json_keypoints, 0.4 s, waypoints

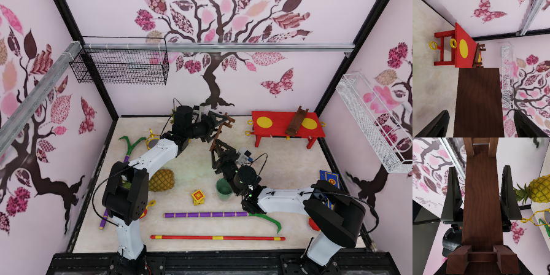R 353 20 254, 89 43 14, 2 27 -96, 48. L 462 -6 252, 43 -87 -22, -2 -26 97, 77. Camera -118 65 880, 63 -1 -77, -1 -100 0
{"right": {"points": [246.0, -31.4, 237.6, 352.4, 11.3, 286.7, 353.7, 29.3, 221.3]}, "left": {"points": [409.8, 99.4, 278.5, 460.6, -18.0, 298.4, 462.5, 7.0, 204.9]}}

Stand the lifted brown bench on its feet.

{"right": {"points": [246.0, -31.4, 237.6, 352.8, 17.2, 265.0, 353.3, 23.3, 243.0]}, "left": {"points": [410.8, 97.9, 276.8, 462.3, -18.2, 293.1, 463.5, 4.7, 206.4]}}
